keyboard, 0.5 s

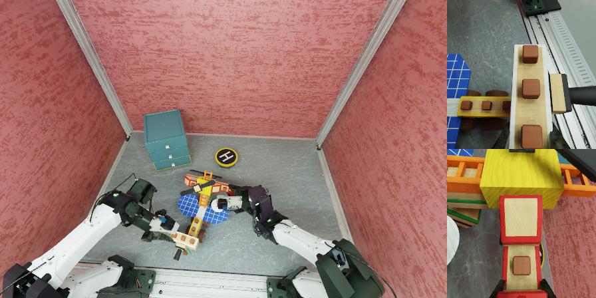R 35 742 393, -58 38 72, 15 -82 56, 31. L -165 721 206, 73 64 -25, -31 -2 -95, 31. Camera 896, 1 77 64, 100 -1 0

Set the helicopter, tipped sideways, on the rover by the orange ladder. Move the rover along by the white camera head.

R> a7 r6 s24 i18 l6 x31 L> r1 x31
